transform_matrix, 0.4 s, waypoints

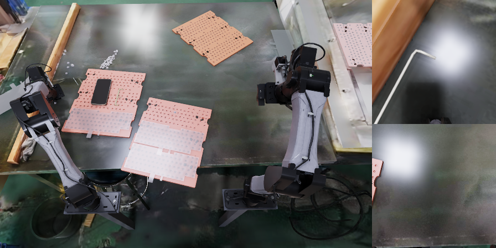R 273 -358 307, 47 -1 -88, -1 -100 0, 92. L 519 588 14, 47 26 -84, 47 -88 -1, 11. Camera -194 -45 932, 51 -2 -86, -2 -100 1
right matrix: 0.885 -0.013 0.466 0.273 -0.011 -1.000 -0.008 -0.358 0.466 0.002 -0.885 0.307; gripper: 0.092
left matrix: 0.746 0.472 0.470 0.519 0.395 -0.882 0.258 0.588 0.536 -0.007 -0.844 0.014; gripper: 0.011

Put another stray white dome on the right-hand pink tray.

left matrix: 0.691 0.464 0.554 0.526 0.360 -0.886 0.293 0.584 0.627 -0.004 -0.779 0.085; gripper: 0.008
